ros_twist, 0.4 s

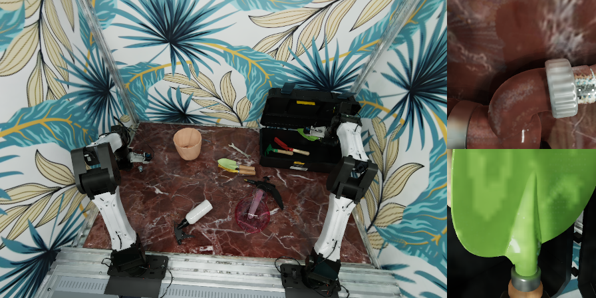R 568 -463 131, 46 -19 -87, 85 -20 49, 20. L 404 493 18, 10 20 -97, -94 -31 -16, 28. Camera -101 20 817, 64 1 -77, 6 -100 3

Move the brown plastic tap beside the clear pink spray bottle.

right_twist: {linear: {x: -0.002, y: -0.021, z: -0.113}, angular: {x: -0.04, y: 0.12, z: 0.14}}
right_gripper: {position: 0.000}
left_twist: {linear: {x: 0.000, y: 0.000, z: 0.000}, angular: {x: 0.00, y: 0.00, z: 0.00}}
left_gripper: {position: 0.000}
